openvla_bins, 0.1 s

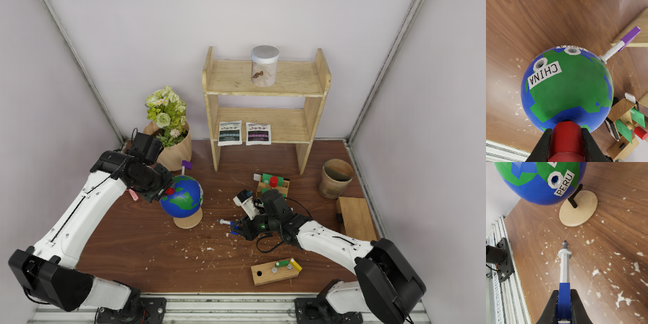R -27 218 813, -81 23 54, 51 -18 84, 9. L -238 87 772, 19 34 92, 64 -76 15, 29. Camera 883, 0 -64 -77

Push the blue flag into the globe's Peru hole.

126 125 131 139 121 131 0 128 128 128 128 128 128 37
